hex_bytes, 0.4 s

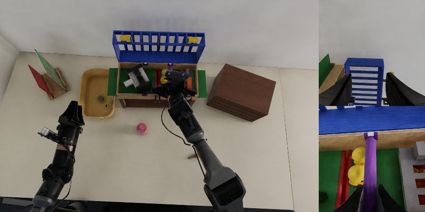R 73 789 319, -7 72 69, 99 13 -3, 15. L -257 697 199, 11 5 99, 1 -100 5, 37. Camera 1002, 3 96 28, 100 -3 0

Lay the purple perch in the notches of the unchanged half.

80F7FC7FF8028047F8FFF8008008008008008009CF
